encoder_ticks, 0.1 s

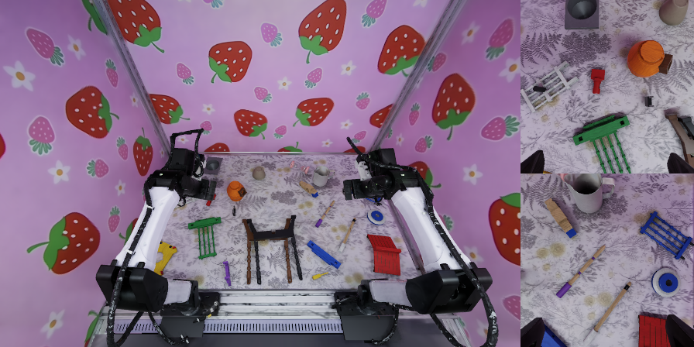R joints 2 77 80 -64 1 -3, 323 -298 247, 50 -1 -87, 6 -100 5, 94. L joints -4 77 81 -62 -1 6, 330 280 248, 51 -4 -86, -16 -98 -5, 94. Camera -124 55 882, 64 0 -77, 0 -100 -1
2071,2919,2956,1324,2062,2017,94,1999,2929,2966,1342,2037,2113,94

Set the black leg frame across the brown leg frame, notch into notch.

2082,2934,3003,1238,2049,2030,94,1995,2946,3010,1265,2066,2139,94
